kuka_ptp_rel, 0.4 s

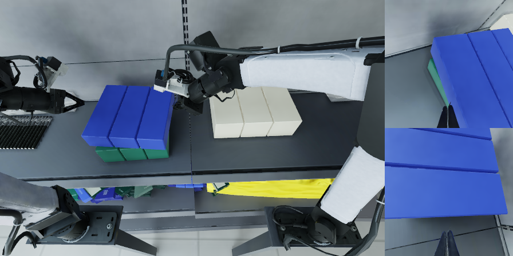R joints 44 104 79 -26 -19 -39, 308 58 152, 20 64 -74, 98 -9 19, 0. L joints 30 84 57 -45 46 40, 318 354 156, 55 -51 -67, -41 -86 32, 0. Camera -83 2 571, 59 1 -80, 1 -100 -1

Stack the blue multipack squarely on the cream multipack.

R: PTP_REL {A1 0.01, A2 0.05, A3 -0.03, A4 0.10, A5 0.00, A6 0.02}
L: PTP_REL {A1 0.06, A2 0.03, A3 0.02, A4 0.02, A5 -0.12, A6 0.11}
